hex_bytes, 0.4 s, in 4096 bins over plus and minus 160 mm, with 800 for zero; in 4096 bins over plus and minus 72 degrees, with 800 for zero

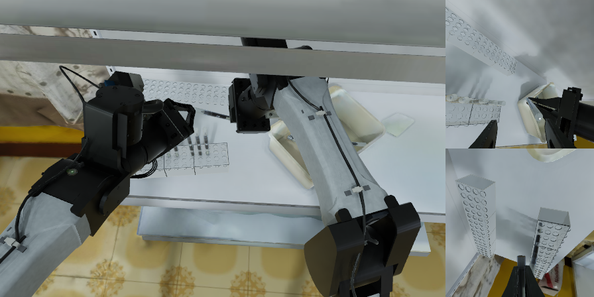R 26 556 359, -32 91 26, 8 30 -95, 9. L -77 483 312, 40 53 75, 70 -70 12, 51. Camera 711, 0 89 46, 100 0 0

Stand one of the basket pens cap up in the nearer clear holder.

8028008007FA7FA800FB38058077FE8048027FE749
